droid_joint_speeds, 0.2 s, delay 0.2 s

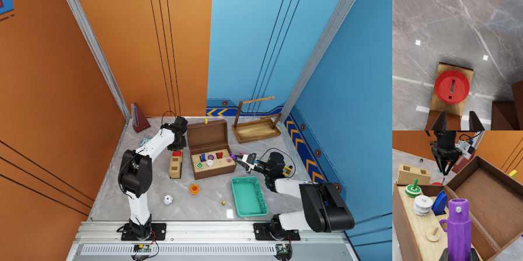R joints 4 81 21 50 -57 -35, 302 -140 158, 47 88 -10, 81 -38 44, 19. L joints -22 109 90 -54 -9 -32, 405 174 107, 32 5 -95, 21 -98 2, 23. Camera -127 59 879, 65 1 -76, 0 -100 -1

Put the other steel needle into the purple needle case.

[0.00, 0.00, 0.00, 0.00, 0.00, 0.00, 1.00, -0.01, 0.01, 0.03, -0.05, 0.00, -0.01, 0.75]
